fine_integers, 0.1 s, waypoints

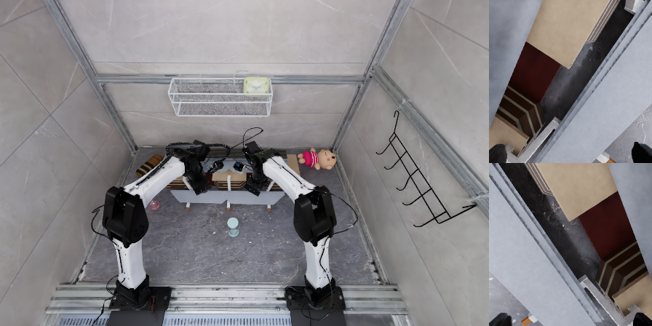R 411 -120 129, 30 -3 -95, 82 -50 27, 89. L 418 133 132, 32 -3 -95, -84 -47 -27, 89. Camera -125 -53 888, 65 -1 -76, 0 -100 0
41117,-11992,12860,25523,14660,3682,8867,41821,13335,13173,-25372,15385,-4305,8937

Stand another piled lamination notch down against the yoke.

39344,-11801,12363,25209,16364,2439,8980,39625,14404,12290,-25034,16658,-2390,8980
